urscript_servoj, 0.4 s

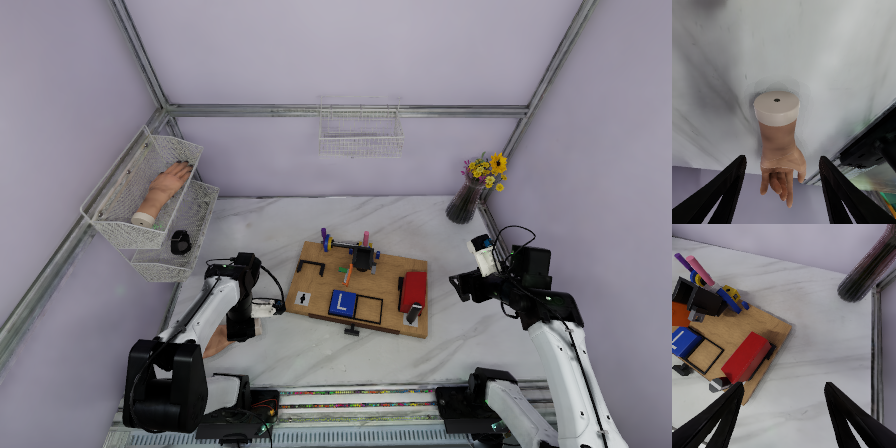R joints -8 49 51 -49 -19 -19, 255 -284 215, 67 21 -71, 30 -95 0, 80. L joints -5 75 48 -66 -10 70, 185 316 76, -5 18 -98, -97 -24 0, 75. Camera -119 71 883, 63 -2 -77, -2 -100 1
servoj([-0.1472, 0.8563, 0.8915, -0.8611, -0.3240, -0.3257]) # right
rq_move(41) # right
servoj([-0.0874, 1.3153, 0.8318, -1.1483, -0.1826, 1.2233]) # left
rq_move(54) # left

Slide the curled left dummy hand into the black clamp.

rq_move(40) # right
servoj([-0.0532, 1.3521, 0.7261, -0.9804, -0.1827, 1.2585]) # left
rq_move(68) # left
